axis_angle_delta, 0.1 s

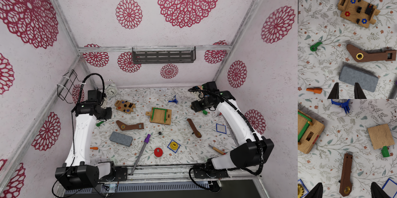R 338 -252 241, 45 9 -89, 32 -95 7, 61. L 286 319 254, 46 0 -89, -1 -100 0, 21. Camera -133 65 891, 64 -1 -77, -3 -100 -1

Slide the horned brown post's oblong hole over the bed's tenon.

right position: 2.4 3.5 -1.1; rotation: -0.29 -0.12 0.95 8.6; gripper: 6.2
left rotation: 0.35 0.60 0.72 0.2; gripper: 2.0
